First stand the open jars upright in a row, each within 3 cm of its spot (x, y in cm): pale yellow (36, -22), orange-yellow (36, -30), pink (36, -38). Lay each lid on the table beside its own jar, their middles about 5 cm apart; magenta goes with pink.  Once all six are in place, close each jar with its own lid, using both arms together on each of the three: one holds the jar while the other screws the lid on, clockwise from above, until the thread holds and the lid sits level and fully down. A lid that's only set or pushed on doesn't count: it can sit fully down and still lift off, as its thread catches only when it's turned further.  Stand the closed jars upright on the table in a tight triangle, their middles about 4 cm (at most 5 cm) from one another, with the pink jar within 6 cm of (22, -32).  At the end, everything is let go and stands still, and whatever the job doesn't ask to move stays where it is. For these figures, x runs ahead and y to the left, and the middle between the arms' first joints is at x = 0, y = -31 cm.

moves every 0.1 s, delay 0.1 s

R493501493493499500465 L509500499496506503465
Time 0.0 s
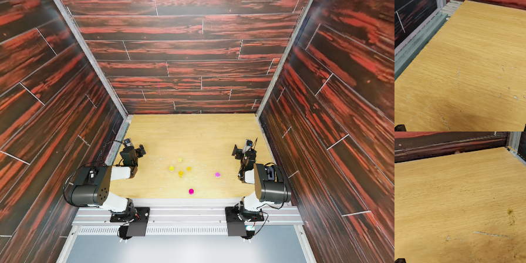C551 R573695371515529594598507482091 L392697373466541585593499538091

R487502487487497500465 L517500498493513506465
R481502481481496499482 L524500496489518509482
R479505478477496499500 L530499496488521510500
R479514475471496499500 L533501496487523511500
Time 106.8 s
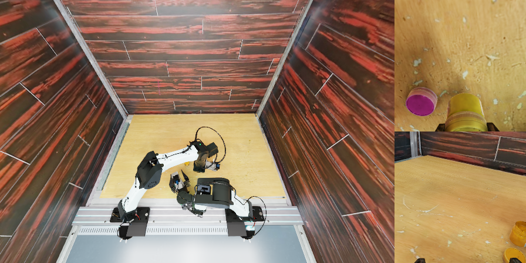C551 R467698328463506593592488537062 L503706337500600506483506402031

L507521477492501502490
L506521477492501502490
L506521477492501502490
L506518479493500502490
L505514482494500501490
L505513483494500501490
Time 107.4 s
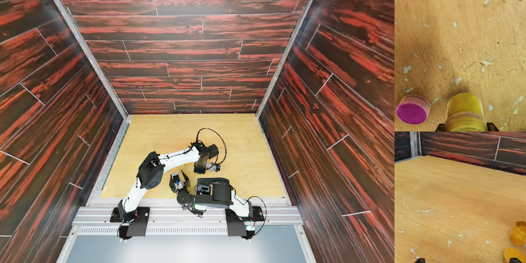C551 R467698328463506593592488537062 L503708335499600504482504402031

L505512483494500501490
L505512483494500501490
L505512483494500501490
L505512483494500501490
L505512483494500501490
L504510486495500501490
L502506491497499500490
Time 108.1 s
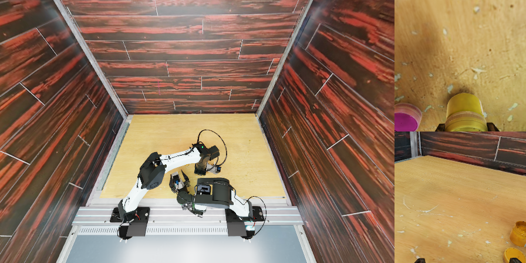C551 R467698328463506593592488537062 L504711332498600501482501402031

L500502496
hold
hold
hold
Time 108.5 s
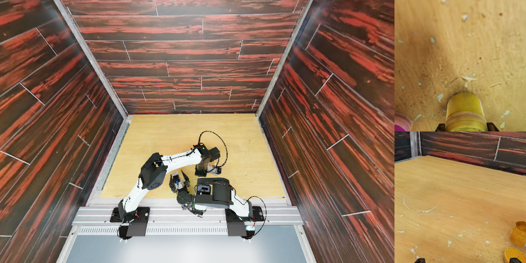C551 R467698328463506593592488537062 L504712331498600500483499402031

L499502500
L500503500
L500503500
L500502500
L500502500500500500515
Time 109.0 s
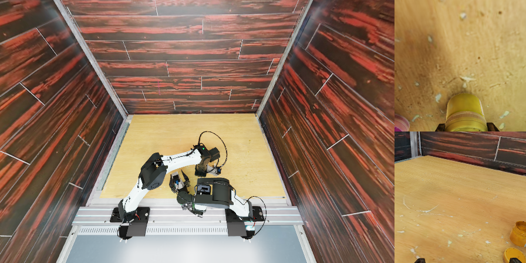C551 R467698328463506593592488537062 L504712331498600499483499401031

L500502500500500500515
L500502500500500499511
hold
L500489500
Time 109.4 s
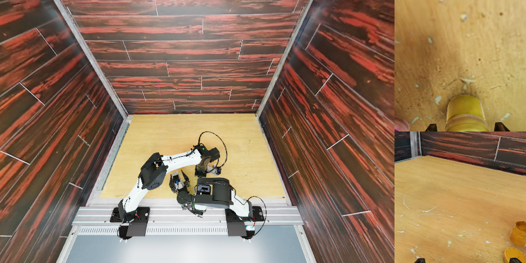C551 R467698328463506593592488537062 L504713331498600499483499401044

L501475502
L499463505501492498512
L498455508502484496512
L488460516502478495506
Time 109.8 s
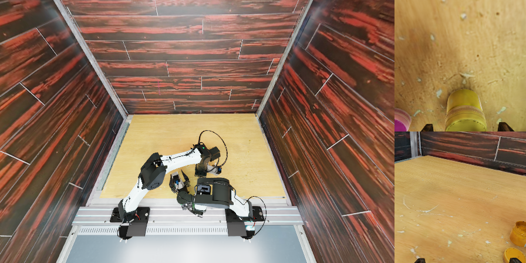C551 R467698328463506593592488537062 L505708331498600499488499401056

L481465523502475494500
L475471532503473493500
L472479536503472494500
L474485535503473494500
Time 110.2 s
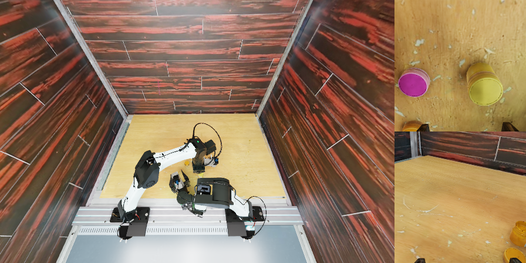C551 R467698328463506593592488537062 L499702337502600500510500400056

L478487535504474493500
L479486535504474492500
L479484536505474492500
L479483537506473492500
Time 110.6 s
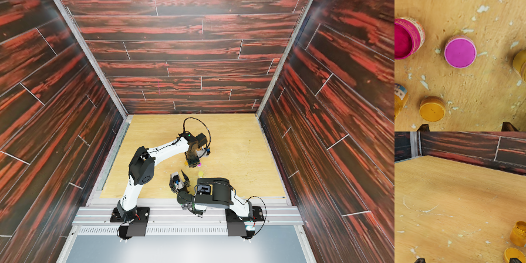C551 R467698328463506593592488537062 L490702347504600501536500407056

L479483536506474492500
L486484527505481493500
L489487524505485494500
L491490522505488495500
